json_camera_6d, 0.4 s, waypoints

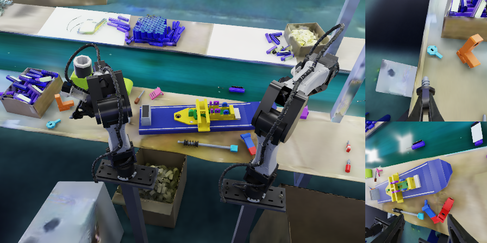R 336 -81 1124, -34 18 92, 86 45 23, 64. L -388 -31 1202, -75 45 49, 5 -70 71, 9. Camera 970, 0 -67 -74
{"right": {"position": [0.336, -0.081, 1.124], "rotation": [0.375, -0.872, 0.314, 0.860, 0.454, 0.232], "gripper": 0.064}, "left": {"position": [-0.388, -0.031, 1.202], "rotation": [-0.665, -0.558, -0.497, 0.052, -0.698, 0.714], "gripper": 0.009}}

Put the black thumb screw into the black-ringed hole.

{"right": {"position": [0.336, -0.081, 1.124], "rotation": [0.375, -0.872, 0.314, 0.860, 0.454, 0.232], "gripper": 0.064}, "left": {"position": [-0.281, -0.061, 1.186], "rotation": [-0.746, -0.666, -0.020, 0.427, -0.501, 0.752], "gripper": 0.000}}
